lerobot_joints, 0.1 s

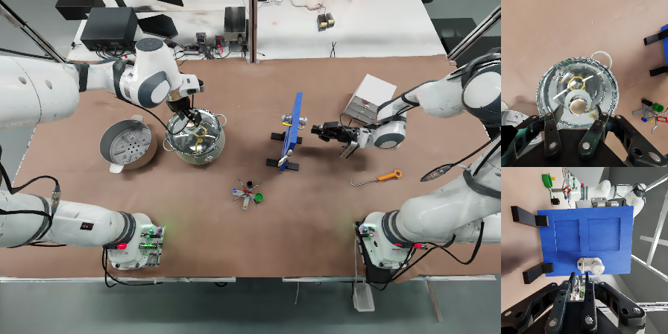R joints -7 28 6 -144 100 93 98, 422 -264 144, 20 98 0, 1 0 100, 22. L joints -10 -3 -21 -135 -3 132 1, 422 281 208, -3 -2 -100, -49 -87 3, 69. Camera -51 22 935, 35 1 -94, 0 -100 -1
{"right_j1.pos": -7.3, "right_j2.pos": 28.3, "right_j3.pos": 5.7, "right_j4.pos": -143.9, "right_j5.pos": 100.2, "right_j6.pos": 93.4, "right_j7.pos": 97.7, "right_grip.pos": 26, "left_j1.pos": -9.6, "left_j2.pos": -3.3, "left_j3.pos": -20.9, "left_j4.pos": -135.3, "left_j5.pos": -3.4, "left_j6.pos": 132.4, "left_j7.pos": 1.0, "left_grip.pos": 81}

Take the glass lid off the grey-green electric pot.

{"right_j1.pos": -7.3, "right_j2.pos": 28.3, "right_j3.pos": 5.7, "right_j4.pos": -143.9, "right_j5.pos": 100.2, "right_j6.pos": 93.4, "right_j7.pos": 97.7, "right_grip.pos": 25, "left_j1.pos": -9.6, "left_j2.pos": -2.7, "left_j3.pos": -21.2, "left_j4.pos": -136.7, "left_j5.pos": -0.3, "left_j6.pos": 134.8, "left_j7.pos": -1.4, "left_grip.pos": 81}
